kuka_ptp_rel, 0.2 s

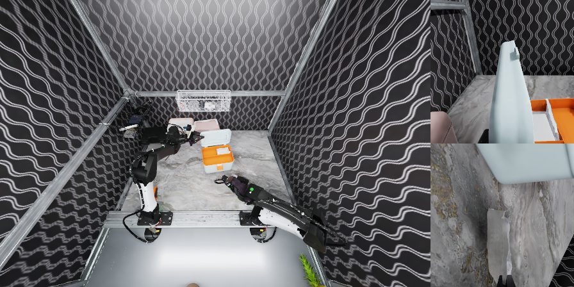R joints 54 50 32 -44 39 -22, 201 -207 115, 72 -7 -69, 63 -37 68, 1. L joints -14 116 78 39 66 4, 457 35 251, 18 -98 0, -98 -18 -9, 24. Camera -119 -57 879, 63 0 -78, 0 -100 0

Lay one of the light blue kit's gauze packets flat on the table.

R: PTP_REL {A1 8.74, A2 3.46, A3 -0.11, A4 -3.18, A5 2.92, A6 10.39}
R: GRIP(0.0)
L: GRIP(20.8)
